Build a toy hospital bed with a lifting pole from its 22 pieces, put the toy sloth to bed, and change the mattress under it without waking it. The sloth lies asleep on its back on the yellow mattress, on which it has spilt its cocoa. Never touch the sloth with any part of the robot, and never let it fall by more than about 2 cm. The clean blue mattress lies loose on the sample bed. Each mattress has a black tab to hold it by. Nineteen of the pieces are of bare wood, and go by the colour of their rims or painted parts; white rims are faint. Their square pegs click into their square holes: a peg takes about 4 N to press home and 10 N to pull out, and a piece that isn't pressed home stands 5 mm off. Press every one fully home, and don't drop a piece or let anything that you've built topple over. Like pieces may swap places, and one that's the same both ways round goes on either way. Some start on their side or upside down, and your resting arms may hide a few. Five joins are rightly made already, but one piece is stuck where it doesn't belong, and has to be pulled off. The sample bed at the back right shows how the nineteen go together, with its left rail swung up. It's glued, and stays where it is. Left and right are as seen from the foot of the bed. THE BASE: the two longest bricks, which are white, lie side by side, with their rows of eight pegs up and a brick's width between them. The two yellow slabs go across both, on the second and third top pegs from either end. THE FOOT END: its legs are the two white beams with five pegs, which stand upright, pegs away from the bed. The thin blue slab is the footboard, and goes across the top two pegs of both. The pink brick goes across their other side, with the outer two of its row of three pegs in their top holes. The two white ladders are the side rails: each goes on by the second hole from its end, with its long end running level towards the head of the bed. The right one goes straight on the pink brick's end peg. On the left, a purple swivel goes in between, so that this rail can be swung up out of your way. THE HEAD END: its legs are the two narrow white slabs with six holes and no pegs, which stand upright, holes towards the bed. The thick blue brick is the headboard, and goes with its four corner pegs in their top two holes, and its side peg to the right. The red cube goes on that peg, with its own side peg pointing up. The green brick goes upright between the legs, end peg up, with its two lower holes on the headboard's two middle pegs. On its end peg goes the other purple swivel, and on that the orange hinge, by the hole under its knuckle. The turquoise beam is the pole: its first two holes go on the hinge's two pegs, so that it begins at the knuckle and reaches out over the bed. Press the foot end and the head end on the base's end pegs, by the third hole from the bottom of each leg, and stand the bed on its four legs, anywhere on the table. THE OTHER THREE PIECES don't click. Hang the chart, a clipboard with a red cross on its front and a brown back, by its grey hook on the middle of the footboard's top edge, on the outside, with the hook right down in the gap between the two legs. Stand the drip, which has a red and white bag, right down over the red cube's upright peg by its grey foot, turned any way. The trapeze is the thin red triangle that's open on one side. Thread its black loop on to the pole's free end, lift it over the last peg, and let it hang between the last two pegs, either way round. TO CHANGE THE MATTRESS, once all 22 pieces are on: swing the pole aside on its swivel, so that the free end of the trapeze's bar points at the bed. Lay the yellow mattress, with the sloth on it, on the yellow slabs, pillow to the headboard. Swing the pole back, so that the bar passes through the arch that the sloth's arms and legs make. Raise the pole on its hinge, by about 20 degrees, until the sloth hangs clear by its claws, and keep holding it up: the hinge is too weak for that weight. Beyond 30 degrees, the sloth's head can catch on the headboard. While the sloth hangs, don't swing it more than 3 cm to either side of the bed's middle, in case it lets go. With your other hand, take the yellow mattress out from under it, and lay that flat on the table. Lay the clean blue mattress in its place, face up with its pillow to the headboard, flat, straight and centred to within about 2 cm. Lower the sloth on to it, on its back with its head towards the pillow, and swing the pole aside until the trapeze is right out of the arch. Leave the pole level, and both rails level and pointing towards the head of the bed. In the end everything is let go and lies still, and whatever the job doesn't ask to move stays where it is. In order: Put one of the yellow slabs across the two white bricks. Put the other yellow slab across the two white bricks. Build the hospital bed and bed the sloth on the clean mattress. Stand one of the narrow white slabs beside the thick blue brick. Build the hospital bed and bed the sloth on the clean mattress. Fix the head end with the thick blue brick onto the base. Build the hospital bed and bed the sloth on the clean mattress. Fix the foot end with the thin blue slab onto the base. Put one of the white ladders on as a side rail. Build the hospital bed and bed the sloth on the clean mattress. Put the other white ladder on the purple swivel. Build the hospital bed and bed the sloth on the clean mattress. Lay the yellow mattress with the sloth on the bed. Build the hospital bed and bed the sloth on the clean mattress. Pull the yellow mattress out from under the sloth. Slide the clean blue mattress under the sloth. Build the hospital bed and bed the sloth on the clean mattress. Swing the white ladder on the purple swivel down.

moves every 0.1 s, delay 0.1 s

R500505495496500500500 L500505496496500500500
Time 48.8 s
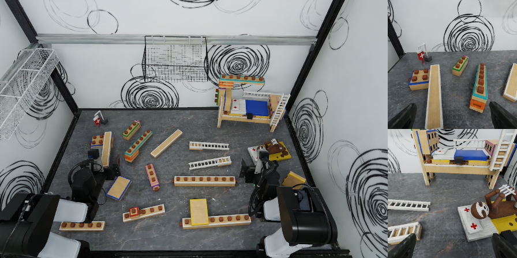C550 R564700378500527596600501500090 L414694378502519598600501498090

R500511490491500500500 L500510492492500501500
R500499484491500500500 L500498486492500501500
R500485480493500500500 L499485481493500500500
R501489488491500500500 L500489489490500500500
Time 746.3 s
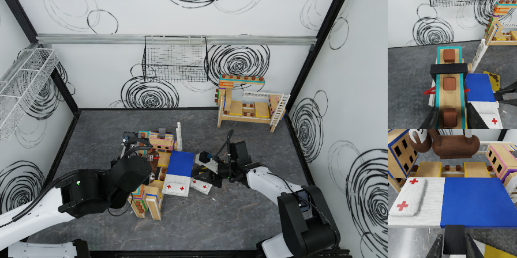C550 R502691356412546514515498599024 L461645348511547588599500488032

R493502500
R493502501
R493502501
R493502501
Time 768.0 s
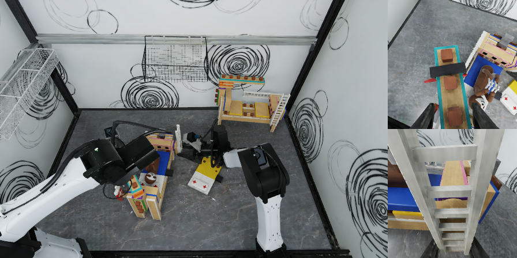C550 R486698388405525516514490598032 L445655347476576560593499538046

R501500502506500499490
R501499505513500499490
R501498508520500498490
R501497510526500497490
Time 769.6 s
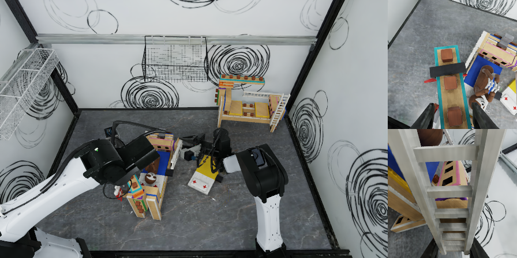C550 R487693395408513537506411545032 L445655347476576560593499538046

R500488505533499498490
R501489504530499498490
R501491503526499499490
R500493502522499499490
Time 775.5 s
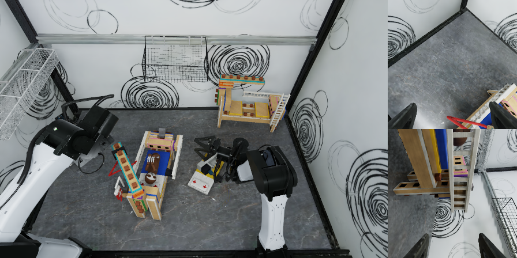C550 R503691390408502539500400507058 L416649357459576551569489572089

R502491496 L487499500504493501500
R502491496 L487499500504494501500
R502491496 L487499500504494501500
R502491496 L487499499504494501500
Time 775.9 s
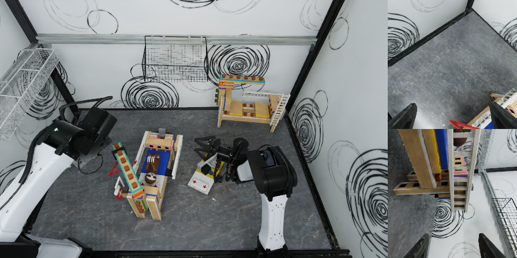C550 R503691390408502539500400507058 L414652356457576549566490575089

R502492496 L487499499504494501500
R501495497 L489498500504495501500
L491495501504496501500
L493493501504497501500
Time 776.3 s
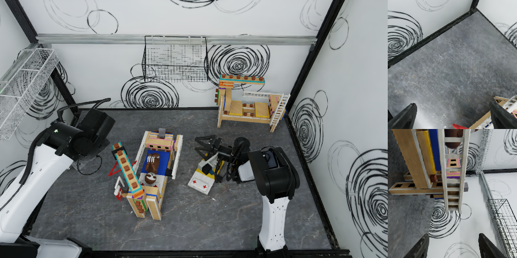C550 R504688389408501539501400505058 L412653356455576547564490577089

L493493501504497501500
L493493501504497501500
L493493501504497501500
L493493501504497501500
L493493501504497501500
L494494501504497500500
L497495501504498500500
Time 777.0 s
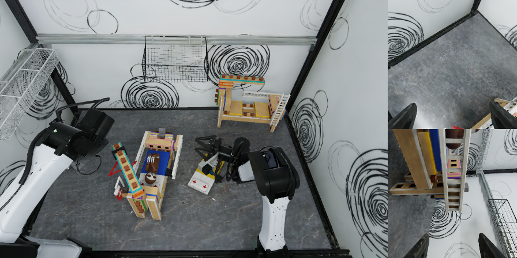C550 R504688389408501539501400505058 L411653356454575547562490578089

L498496501
L499498501
hold
hold
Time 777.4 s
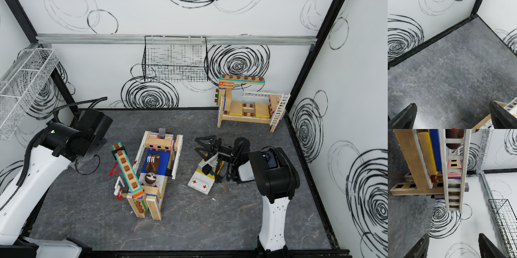C550 R504689389408502539500400505058 L410652356453574548561488578089

hold
hold
hold
hold
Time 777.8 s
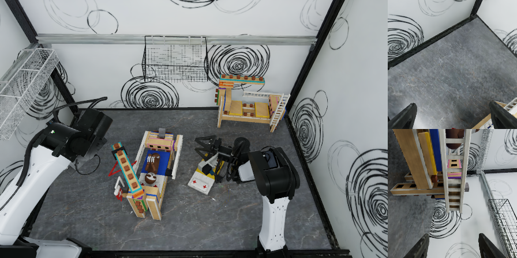C550 R504689389408502539500400506058 L410652356453574549561488578089

hold
hold
hold
hold
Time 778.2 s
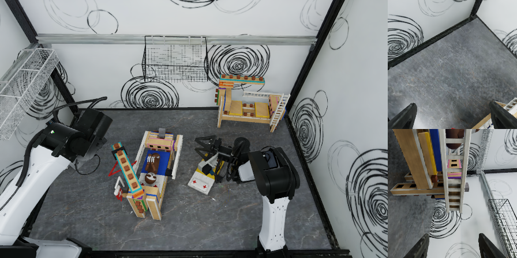C550 R504689389408502539500400506058 L410651356453574549561487578089

hold
hold
hold
hold
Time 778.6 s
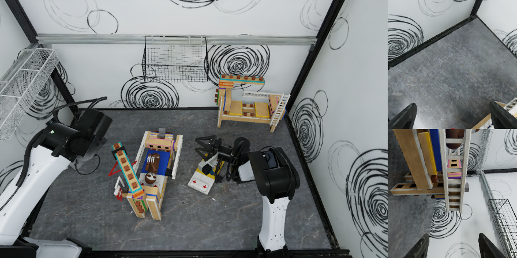C550 R504689389408502539500400506058 L410651356453574549561487578089

done
